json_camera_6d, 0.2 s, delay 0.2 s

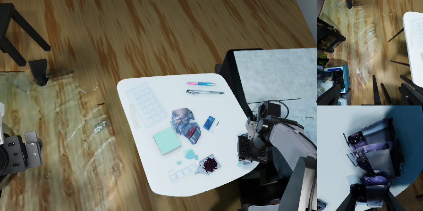R 303 174 802, -1 47 88, 99 14 -7, 43. L -308 95 504, -12 -2 99, 97 -21 11, 92. Camera 816, 0 -45 -89
{"right": {"position": [0.303, 0.174, 0.802], "rotation": [0.152, -0.872, 0.466, 0.988, 0.136, -0.067], "gripper": 0.043}, "left": {"position": [-0.308, 0.095, 0.504], "rotation": [-0.204, -0.978, -0.046, 0.972, -0.208, 0.109], "gripper": 0.092}}

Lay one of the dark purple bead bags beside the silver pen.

{"right": {"position": [0.303, 0.160, 0.776], "rotation": [0.152, -0.879, 0.452, 0.988, 0.137, -0.067], "gripper": 0.039}, "left": {"position": [-0.308, 0.095, 0.504], "rotation": [-0.205, -0.978, -0.046, 0.972, -0.208, 0.108], "gripper": 0.092}}
